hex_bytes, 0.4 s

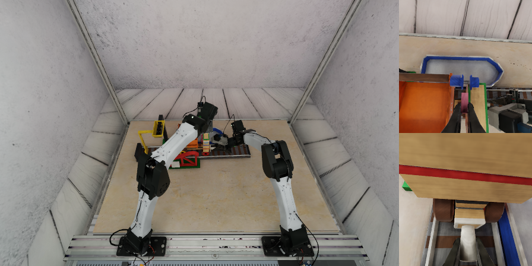R 83 841 613, -82 57 6, -4 -15 99, 17. L 5 656 619, -1 72 70, 100 -4 5, 8. Camera 880, -1 75 66, 100 1 0

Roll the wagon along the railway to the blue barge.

800800800800800800E367FC8097FC808801803EF9
